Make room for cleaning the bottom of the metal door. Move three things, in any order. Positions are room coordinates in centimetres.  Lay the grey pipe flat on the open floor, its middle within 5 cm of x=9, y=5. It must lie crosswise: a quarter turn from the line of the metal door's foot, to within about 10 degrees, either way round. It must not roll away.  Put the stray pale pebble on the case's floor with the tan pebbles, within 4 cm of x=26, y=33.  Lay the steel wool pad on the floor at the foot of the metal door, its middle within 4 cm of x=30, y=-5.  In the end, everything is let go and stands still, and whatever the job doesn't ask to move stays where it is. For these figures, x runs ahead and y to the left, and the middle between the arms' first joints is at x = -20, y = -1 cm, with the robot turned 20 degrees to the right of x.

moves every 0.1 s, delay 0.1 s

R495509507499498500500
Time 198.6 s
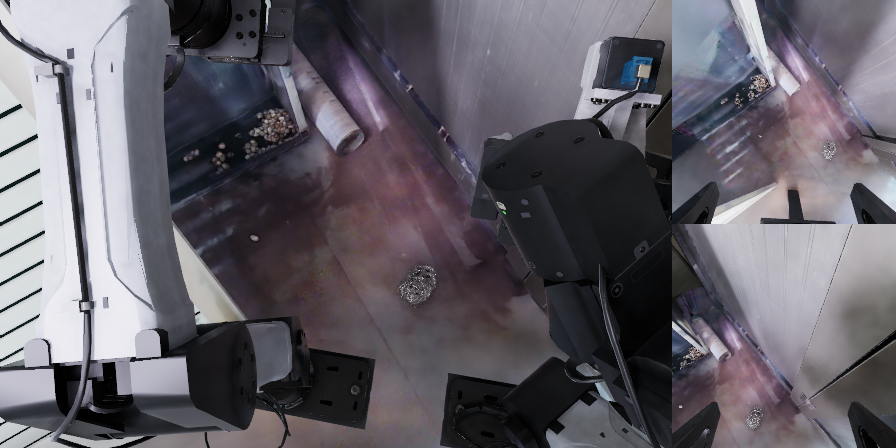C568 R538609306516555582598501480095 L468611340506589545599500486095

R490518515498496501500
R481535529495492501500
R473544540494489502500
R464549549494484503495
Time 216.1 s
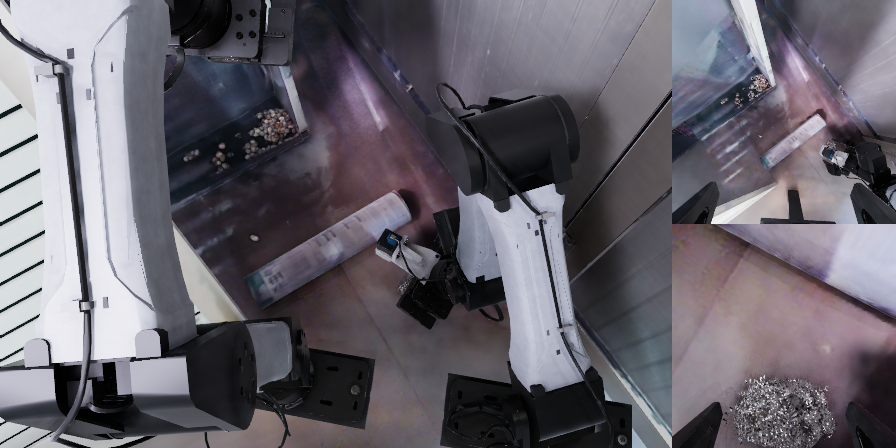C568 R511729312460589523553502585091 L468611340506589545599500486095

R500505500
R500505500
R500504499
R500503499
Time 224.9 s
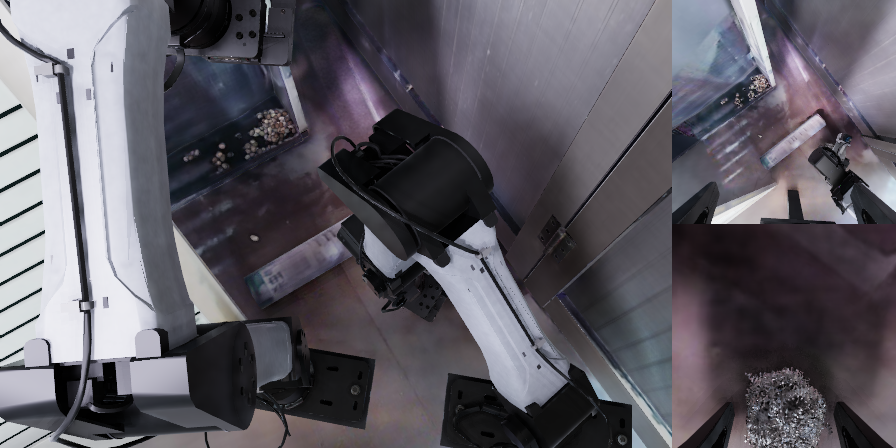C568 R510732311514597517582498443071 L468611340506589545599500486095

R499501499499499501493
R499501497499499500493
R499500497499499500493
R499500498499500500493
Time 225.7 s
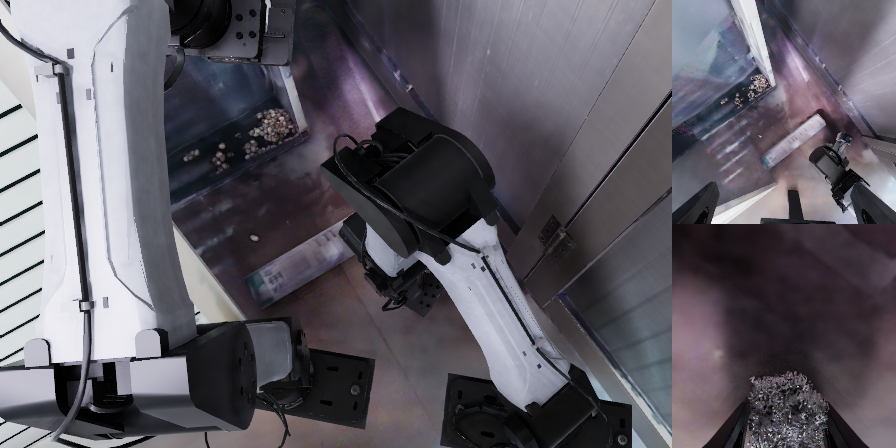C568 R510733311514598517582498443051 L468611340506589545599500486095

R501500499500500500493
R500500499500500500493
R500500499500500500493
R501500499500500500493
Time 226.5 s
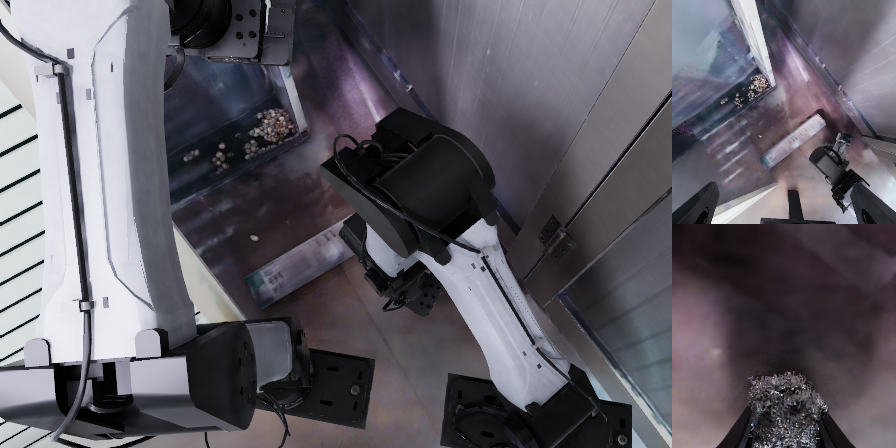C568 R510733310513598517583498444041 L468611340506589545599500486095

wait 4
R500491501
R500482503
R499471504
R497462508
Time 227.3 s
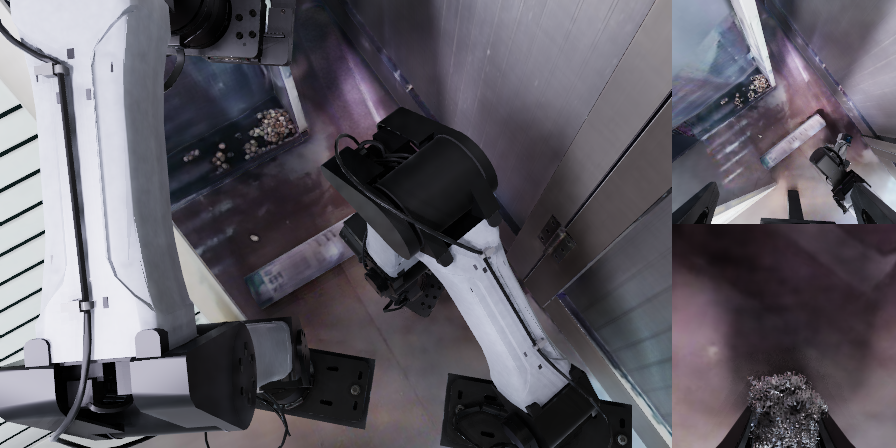C568 R510730309514598515583497444041 L468611340506589545599500486095

R496470509
R499482505
R503493500
R502496501
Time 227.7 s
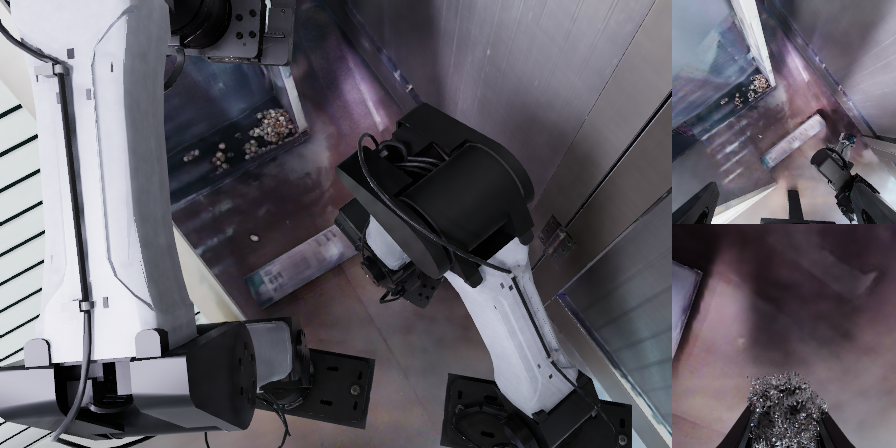C568 R510724311514598516583498444041 L468611340506589545599500486095

R500496504
R497496505
R496496506
R497497505
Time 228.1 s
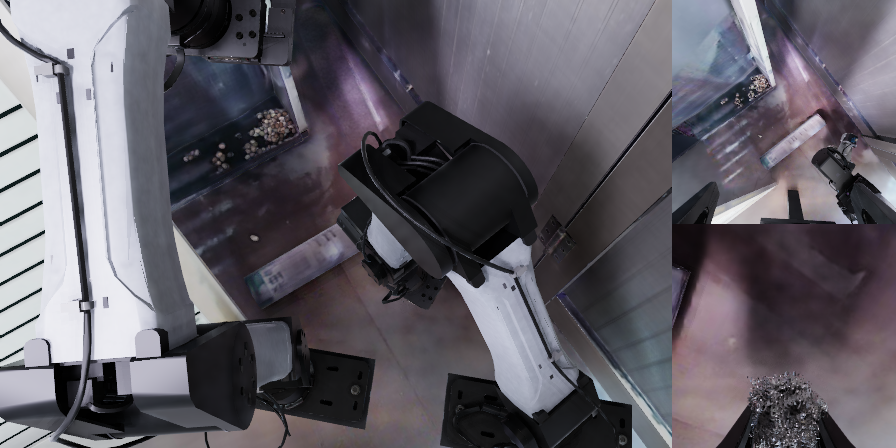C568 R510723311514598516583497444041 L468611340506589545599500486095

R498499503
R498500502
R498500502
R498500502
R499500502
R499500502
R499500502
R499500502
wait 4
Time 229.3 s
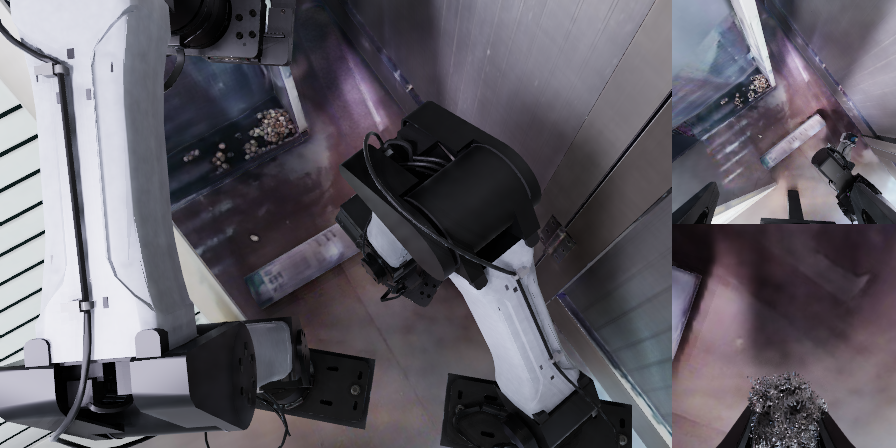C568 R509723312513598517583498444041 L468611340506589545599500486095

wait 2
R498491508500496500500
R496481517500491500500
R492468535500482500500
R489460548499474499500
R487466559497468498500
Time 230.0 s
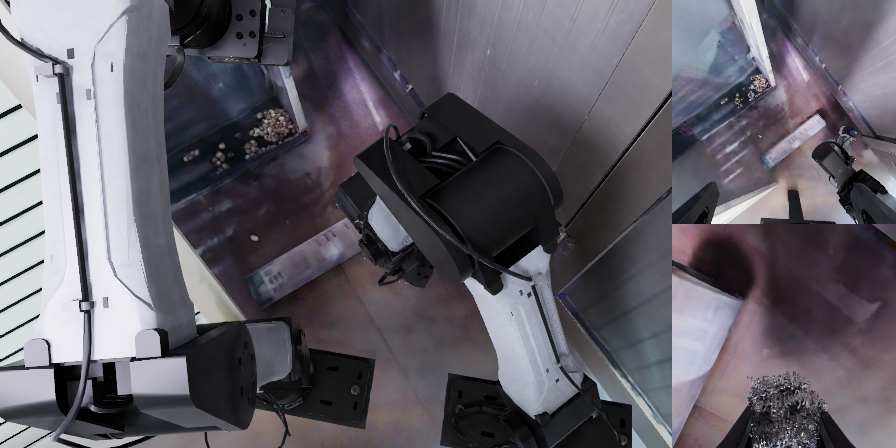C568 R506715324509597522588502453041 L468611340506589545599500486095

R486474562495464497500
R486490562494463496500
R487507558492462494500
R488524554490463494500
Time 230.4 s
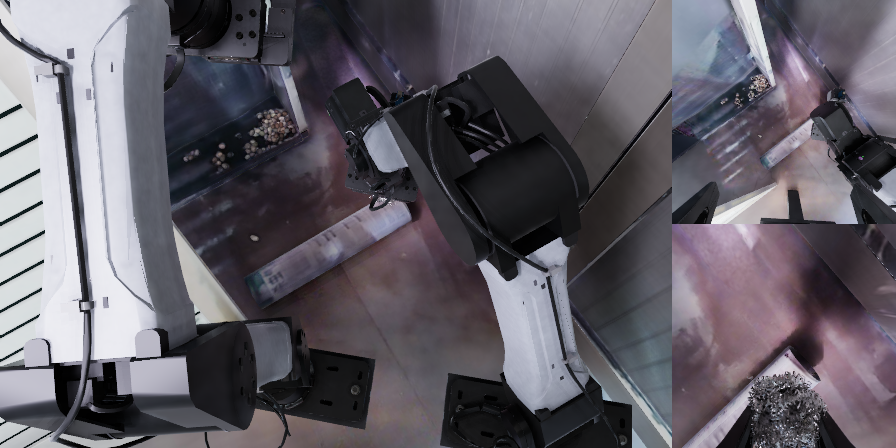C568 R499704352501596529598504482041 L468611340506589545599500486095

R487531554490465494500
R486538555491470496500
R485544554492475497500
R487551543492480498500
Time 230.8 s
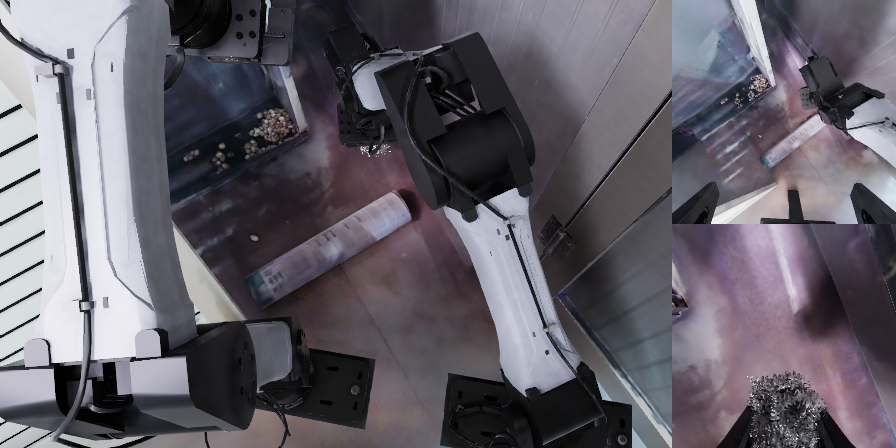C568 R494712376497596526599500510041 L468611340506589545599500486095

R490556533492484498500
R495553510491489498500
R499547495491493498500
R501537484492496498500
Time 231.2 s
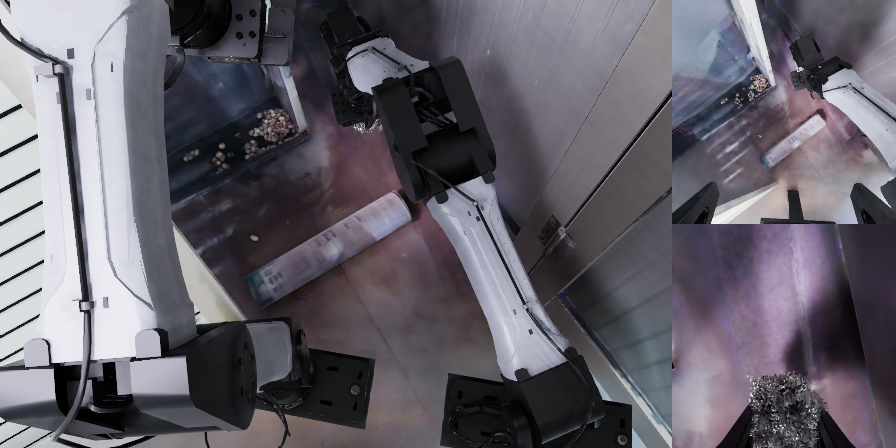C568 R491725388496597524598499521041 L468611340506589545599500486095

R500530486494497499500
R498522490496498500500
R497517493497498501500
R497515494497499501500
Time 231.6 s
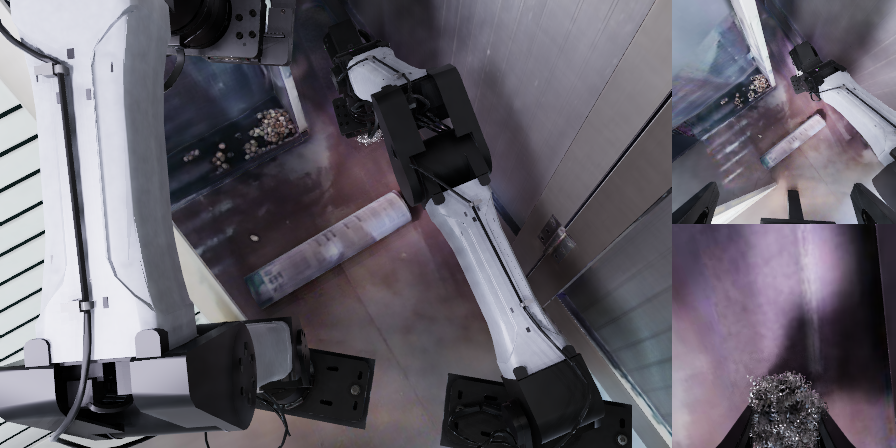C568 R492729386497598521597498523041 L468611340506589545599500486095

R497514494
R498515493497499501500
R498516491497499501500
R499515492497499500500
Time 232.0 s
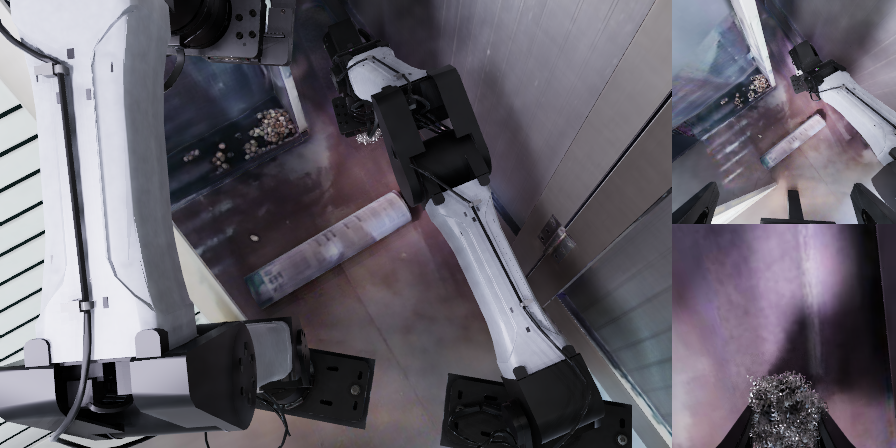C568 R492730386496598521597499523041 L468611340506589545599500486095

R499510494
R498505497
hold
hold
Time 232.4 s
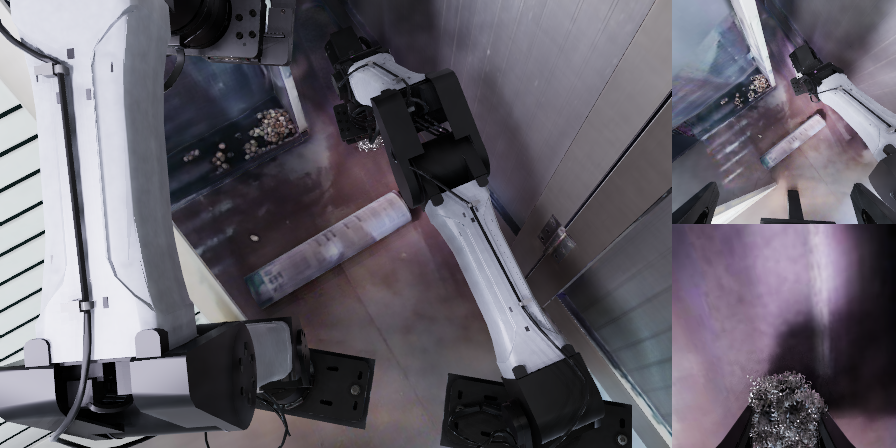C568 R492732385497598519597499523041 L468611340506589545599500486095

R500501500500500500529
R500500500500500500529
R500501500500500500517
hold
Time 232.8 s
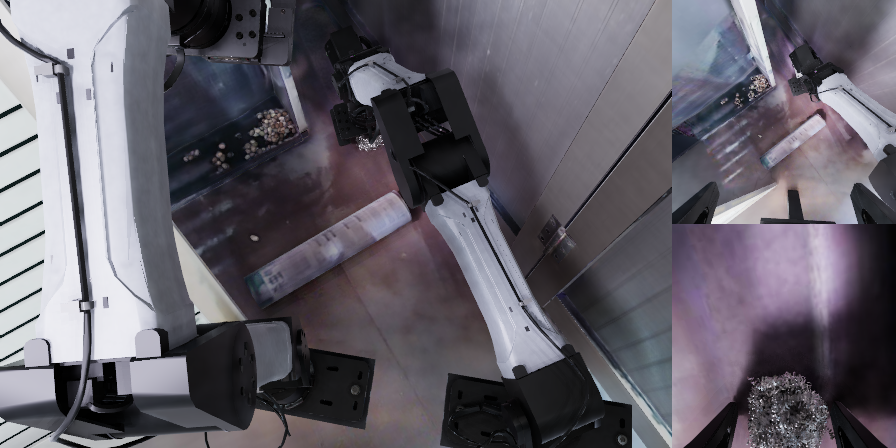C568 R492732385496598519597499523069 L468611340506589545599500486095

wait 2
R501489497 L497512500499496500500
R502476494 L495523499498493499500
R504458488 L489544499497486499489
R505440484 L485554500498480498489
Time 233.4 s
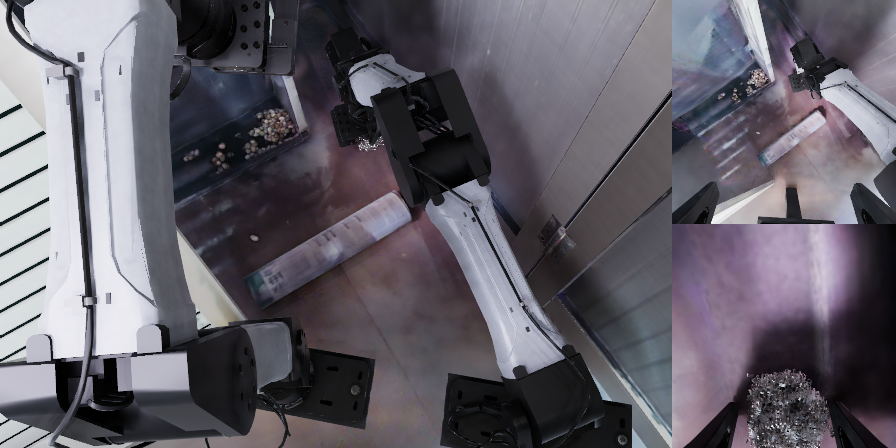C568 R493732381497599517597499523069 L467619339506591540599498490090

R504423488503500501500 L481562503500475498486
R502412493506500502500 L478565507501471499491
R501420497507500503500 L477566510503470499487
R502435495505500502500 L476566512503469500491
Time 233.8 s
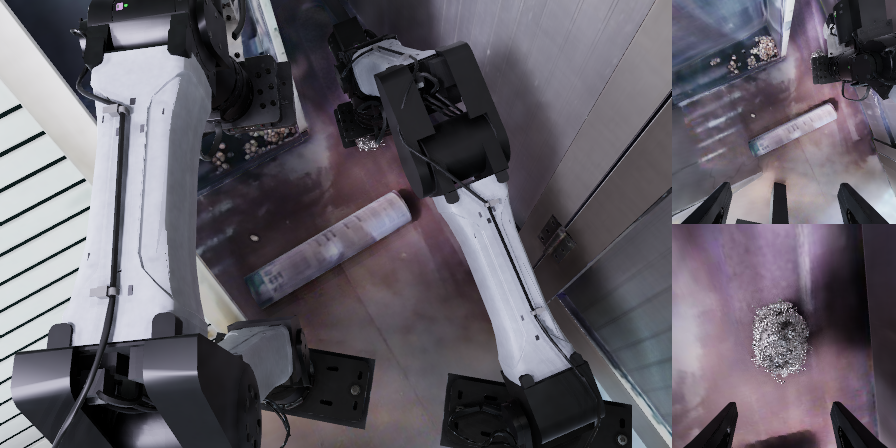C568 R495714376497599517597499523069 L463644336499595531599496513072

R502459496503500501500 L475565513504469500487
R502476495 L475566514503468500492
R501483497 L475570514502468500488
R500482499 L475572512501468500491
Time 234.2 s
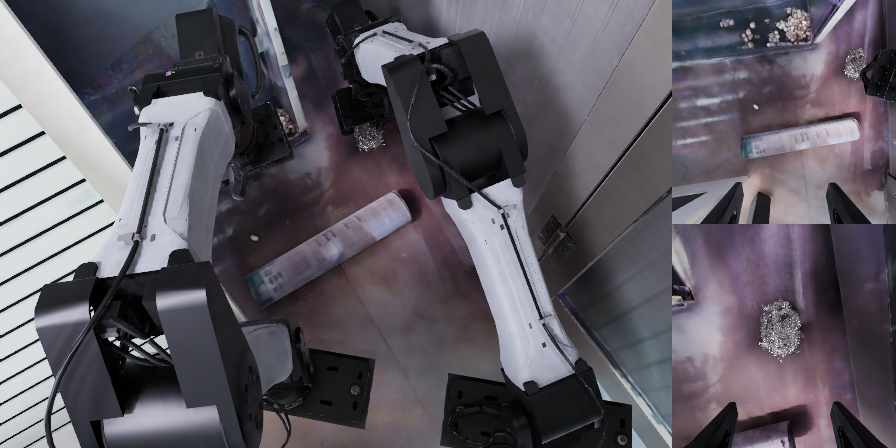C568 R496709375497598518597499523069 L457668335492597525591497541057

R500481500 L475571512502469500487
R500481501 L475570512503469501491
R500481502 L475571512503469501487
R499483504 L475572512503469501491
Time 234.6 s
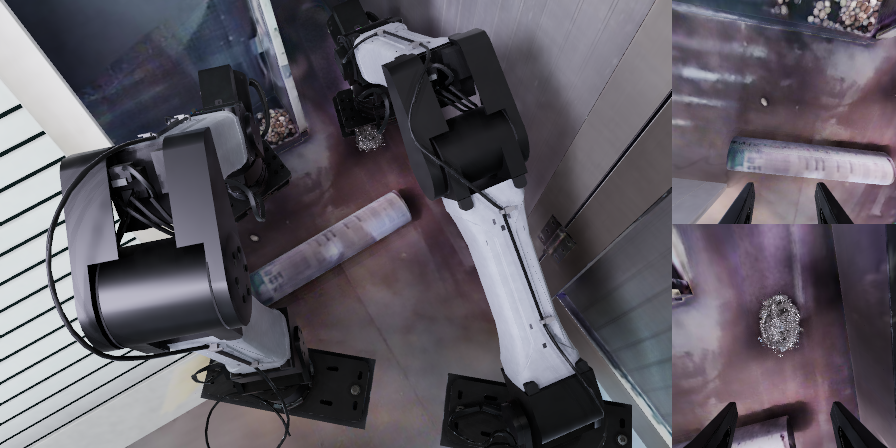C568 R496706374497598517597499523069 L451694334488598515576499565040

R499490503 L475567512503470501489
R500498500 L476562511503472502493
R500503499 L480547511503477502493
R501504498 L483534513504482503500
